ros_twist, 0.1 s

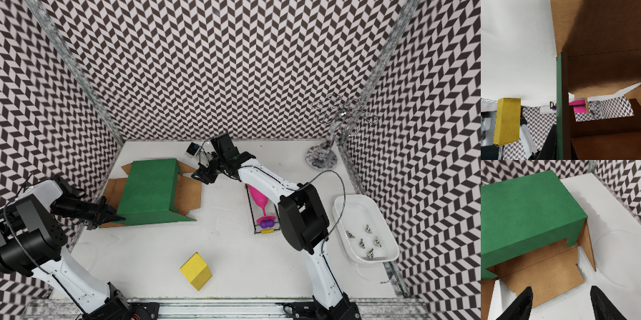R 438 113 153, 26 77 -58, 95 -32 0, 59. L 278 375 86, 10 -71 -69, 100 6 8, 4. Camera -42 -53 797, 64 0 -77, 0 -100 -1

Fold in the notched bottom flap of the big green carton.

right_twist: {linear: {x: 0.000, y: 0.000, z: 0.000}, angular: {x: 0.00, y: 0.00, z: 0.00}}
right_gripper: {position: 0.060}
left_twist: {linear: {x: 0.000, y: 0.000, z: 0.000}, angular: {x: 0.00, y: -0.06, z: 0.00}}
left_gripper: {position: 0.000}
